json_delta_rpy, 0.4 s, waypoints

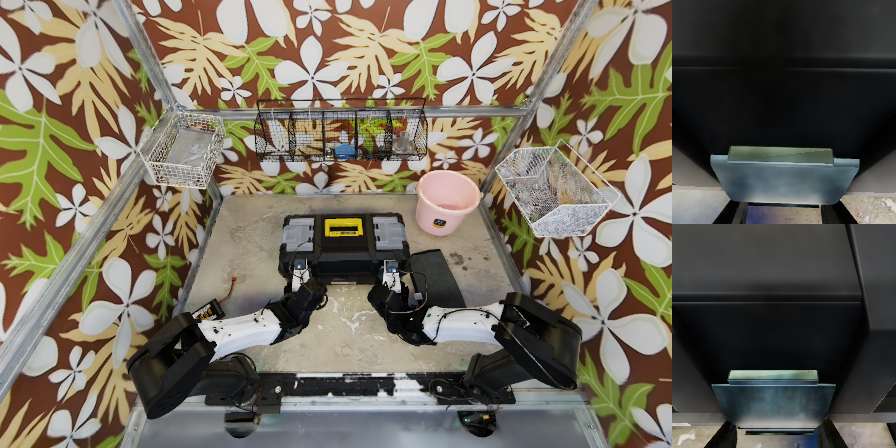R 285 -95 95, 89 1 -46, 1 -100 0, 43. L 285 156 88, 83 3 -56, 3 -100 0, 43. Camera -110 45 874, 62 1 -78, 0 -100 -2

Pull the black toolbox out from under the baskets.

{"right": {"position": {"x": -14.0, "y": -6.0, "z": -6.0}, "rotation": {"roll": -0.9, "pitch": -7.5, "yaw": -0.6}, "grip": 0.00}, "left": {"position": {"x": -12.0, "y": 0.0, "z": -10.0}, "rotation": {"roll": 1.5, "pitch": -7.4, "yaw": -1.4}, "grip": 0.00}}
